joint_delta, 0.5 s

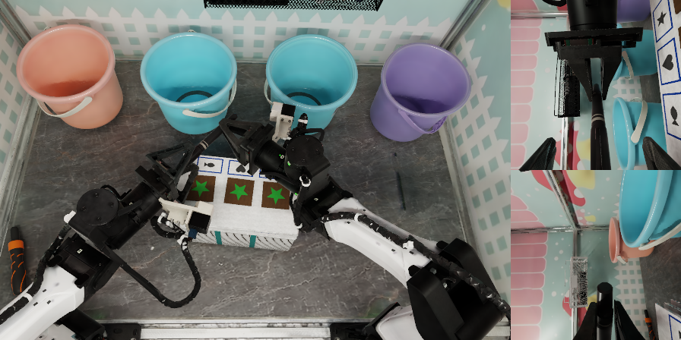R joints 36 92 53 37 -15 91, 374 23 258, 62 78 -4, -3 -3 -100, 14. L joints -32 59 29 28 10 91, 302 90 260, 76 -65 -3, -2 2 -100, 75. Camera 3 -1 873, 42 -4 -91, -1 -100 5

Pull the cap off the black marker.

R500500500500501500486 L498509499522497498501
